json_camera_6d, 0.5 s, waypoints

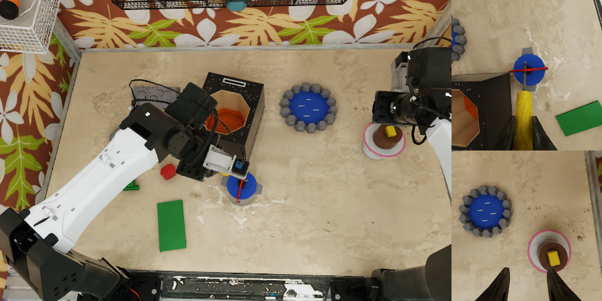R 366 -95 741, 10 -11 99, 99 8 -9, 41. L -22 34 724, 42 32 85, -34 92 -18, 20. Camera 866, -5 -40 -91
{"right": {"position": [0.366, -0.095, 0.741], "rotation": [0.073, -0.990, -0.119, 0.992, 0.084, -0.092], "gripper": 0.041}, "left": {"position": [-0.022, 0.034, 0.724], "rotation": [0.841, 0.214, -0.498, -0.343, 0.922, -0.182], "gripper": 0.020}}

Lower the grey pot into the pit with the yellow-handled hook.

{"right": {"position": [0.366, -0.095, 0.741], "rotation": [0.073, -0.990, -0.119, 0.992, 0.084, -0.093], "gripper": 0.042}, "left": {"position": [-0.023, 0.031, 0.713], "rotation": [0.833, 0.217, -0.510, -0.336, 0.930, -0.152], "gripper": 0.000}}
